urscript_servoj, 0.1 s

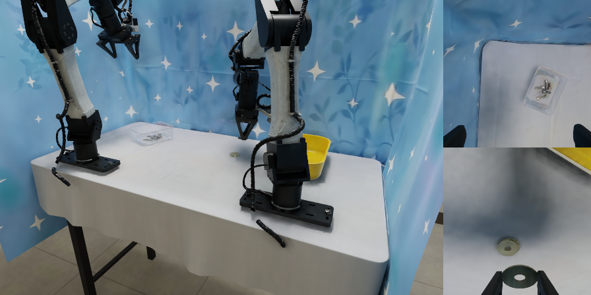R joints 35 105 77 -64 -4 100, 257 -108 77, -8 4 -100, -91 -41 5, 31. L joints 14 77 97 -85 5 11, 269 349 307, 45 1 -89, 2 -100 0, 94. Camera -552 -388 370, 85 38 -37, 40 -91 0
servoj([0.6082, 1.8269, 1.3377, -1.1250, -0.0784, 1.7498]) # right
rq_move(170) # right
servoj([0.2372, 1.3372, 1.6996, -1.4753, 0.0937, 0.1932]) # left
rq_move(0) # left

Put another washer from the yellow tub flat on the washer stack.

servoj([0.6406, 1.8444, 1.3334, -1.0774, -0.0519, 1.7914]) # right
rq_move(183) # right
